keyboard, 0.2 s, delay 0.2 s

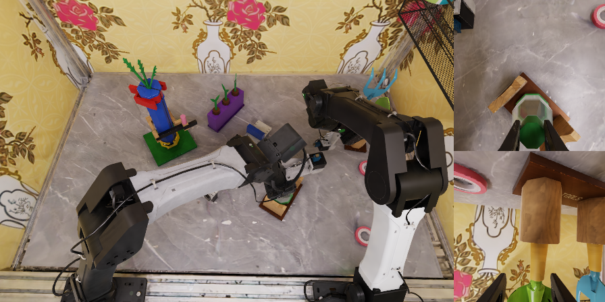R 385 614 414, 88 47 13, -18 6 98, 44. L 145 624 251, 50 86 11, 18 2 -98, 24. Camera 726, -2 87 49, 100 2 0

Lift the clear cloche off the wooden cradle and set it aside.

R> a13 r5 i1 e1 j3 L> a5 f2 s2 k1 j1 x3
